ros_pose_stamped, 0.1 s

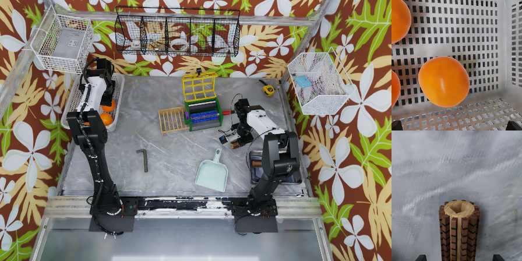R 305 -259 56, 0 0 -100, 93 36 0, 52. L 511 405 129, 30 34 -89, 95 -7 29, 85. Camera -161 -26 981, 49 -2 -87, 0 -100 2
right_pose: {position: {x: 0.3046, y: -0.2592, z: 0.0565}, orientation: {x: 0.568, y: 0.823, z: -0.002, w: 0.001}}
right_gripper: {position: 0.0517}
left_pose: {position: {x: 0.5110, y: 0.4049, z: 0.1289}, orientation: {x: -0.692, y: -0.683, z: -0.232, w: 0.017}}
left_gripper: {position: 0.0848}

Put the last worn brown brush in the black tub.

right_pose: {position: {x: 0.3045, y: -0.2592, z: 0.0396}, orientation: {x: 0.577, y: 0.817, z: -0.003, w: 0.003}}
right_gripper: {position: 0.0527}
left_pose: {position: {x: 0.5110, y: 0.4049, z: 0.1290}, orientation: {x: -0.692, y: -0.683, z: -0.233, w: 0.016}}
left_gripper: {position: 0.0859}
